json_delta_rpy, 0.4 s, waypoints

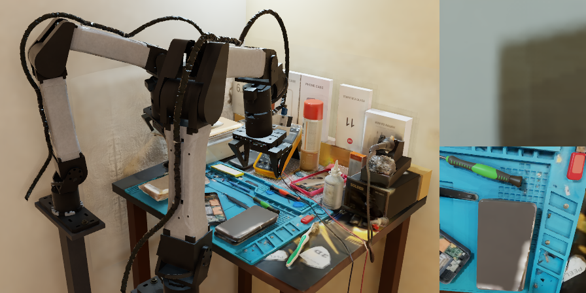R 308 -120 151, 14 3 -99, 17 -98 0, 85. L 286 217 123, 19 25 -95, -2 -96 -26, 84. Camera -397 -781 592, 61 70 -38, 75 -66 0

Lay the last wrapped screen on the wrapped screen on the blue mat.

{"right": {"position": {"x": 0.0, "y": 0.1, "z": -0.1}, "grip": 0.90}, "left": {"position": {"x": -67.0, "y": -49.5, "z": 12.7}, "rotation": {"roll": -0.6, "pitch": 0.5, "yaw": 6.6}, "grip": 0.87}}
